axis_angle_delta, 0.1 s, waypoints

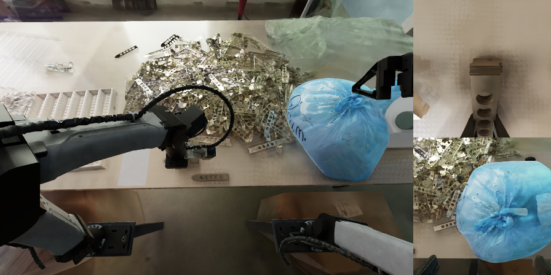R 277 -356 313, 48 -1 -88, 1 -100 2, 93. L 230 77 14, 0 1 -100, -100 0 0, 17. Camera 54 -7 568, 42 -1 -91, -2 -100 0

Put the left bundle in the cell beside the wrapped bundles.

left position: 0.0 0.1 0.0; gripper: 0.7
